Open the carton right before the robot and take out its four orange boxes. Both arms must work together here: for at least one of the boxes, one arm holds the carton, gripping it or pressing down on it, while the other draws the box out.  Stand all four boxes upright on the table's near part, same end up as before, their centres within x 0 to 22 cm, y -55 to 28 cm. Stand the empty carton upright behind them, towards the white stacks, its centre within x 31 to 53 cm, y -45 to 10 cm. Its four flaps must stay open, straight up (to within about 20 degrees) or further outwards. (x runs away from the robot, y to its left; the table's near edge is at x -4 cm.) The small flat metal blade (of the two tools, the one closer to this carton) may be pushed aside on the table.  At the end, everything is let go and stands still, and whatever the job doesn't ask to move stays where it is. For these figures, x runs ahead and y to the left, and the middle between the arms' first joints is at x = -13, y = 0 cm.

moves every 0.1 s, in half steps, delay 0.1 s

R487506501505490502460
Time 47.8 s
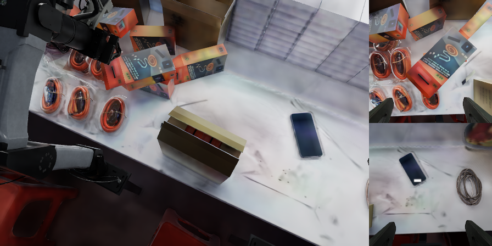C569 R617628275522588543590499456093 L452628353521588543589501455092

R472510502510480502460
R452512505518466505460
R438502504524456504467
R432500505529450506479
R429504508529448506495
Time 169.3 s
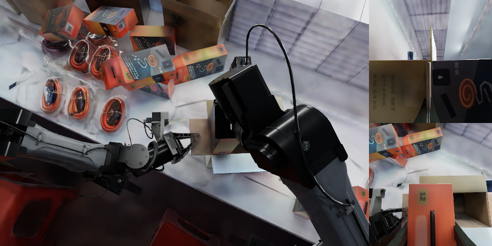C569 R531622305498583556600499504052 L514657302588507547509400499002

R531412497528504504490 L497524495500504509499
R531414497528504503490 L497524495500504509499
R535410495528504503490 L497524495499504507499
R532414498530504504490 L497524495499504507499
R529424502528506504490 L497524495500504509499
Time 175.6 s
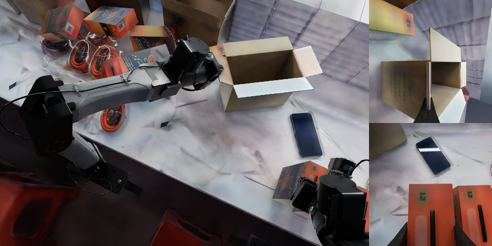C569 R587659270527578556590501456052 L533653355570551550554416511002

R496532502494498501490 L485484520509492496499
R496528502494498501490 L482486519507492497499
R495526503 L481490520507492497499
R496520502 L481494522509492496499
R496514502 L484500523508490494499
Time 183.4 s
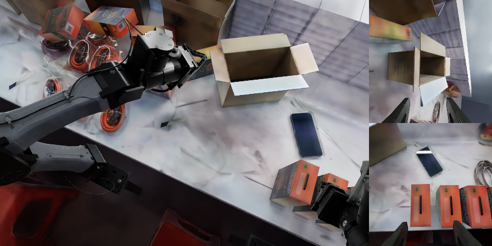C569 R589637264527579556590500457061 L515633346570546554550414508049

hold
hold
hold
hold
hold
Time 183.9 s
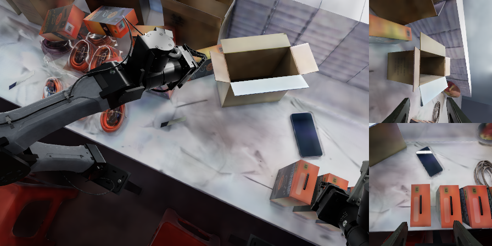C569 R589637264527579556590500457061 L515633346570546554550414508049

hold
hold
hold
hold
hold
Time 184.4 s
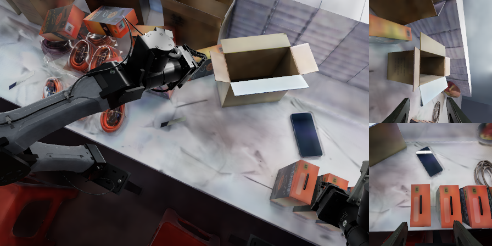C569 R589637264527579556590500457061 L515633346570546554550414508049

done
